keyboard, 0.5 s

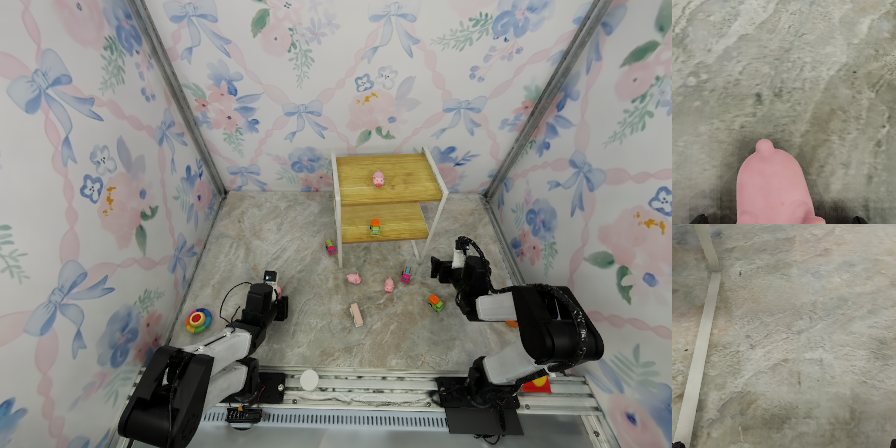R 369 807 498, -2 45 89, 100 3 1, 93. L -200 856 386, 7 68 73, 100 0 -9, 64. Camera 869, 0 78 63, 100 1 0

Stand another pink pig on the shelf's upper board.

L> x16
